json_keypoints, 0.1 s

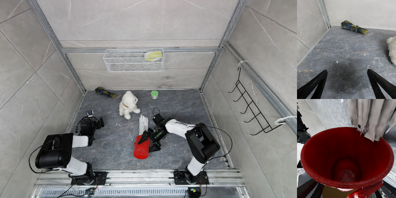R 154 -28 105, -46 76 -47, -31 -63 -71, 90. L 375 352 70, 88 17 -45, 19 -98 0, 94. Camera -122 -55 891, 65 0 -76, 0 -100 -1
{"right": {"points": [208.5, -118.9, 160.8, 170.7, 6.4, 144.1, 136.6, -62.3, 65.8]}, "left": {"points": [269.7, 332.0, 125.0, 385.3, 296.0, 70.4, 364.2, 407.8, 70.4]}}

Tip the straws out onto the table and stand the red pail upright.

{"right": {"points": [165.3, -119.5, 168.7, 121.6, -6.5, 138.7, 97.0, -49.5, 91.0]}}
